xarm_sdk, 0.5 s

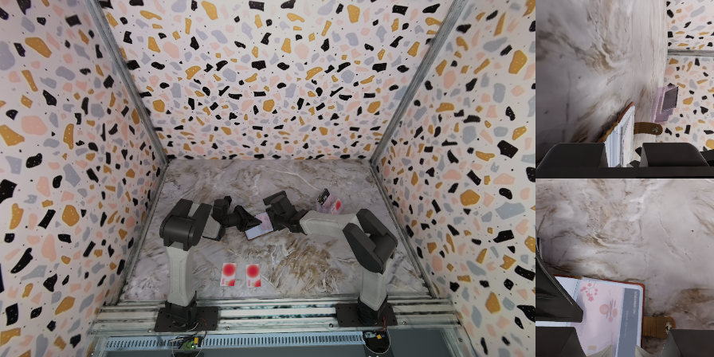R 348 -8 25, 60 32 -74, 47 -88 0, 24. L 355 63 23, 42 -83 -38, 18 -33 93, 6. Camera -133 61 883, 66 -4 -75, -3 -100 3
right.set_servo_cartesian([347.8, -8.4, 25.2, -179.9, -42.6, 28.2])
right.set_gripper_position(270)
left.set_servo_cartesian([354.6, 62.6, 23.0, 112.0, 0.5, 27.2])
left.set_gripper_position(68)

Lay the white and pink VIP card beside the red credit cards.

right.set_servo_cartesian([342.1, -11.2, 16.7, -179.7, -41.0, 29.0])
left.set_servo_cartesian([348.7, 62.3, 24.7, 110.7, 0.6, 26.2])
left.set_gripper_position(73)
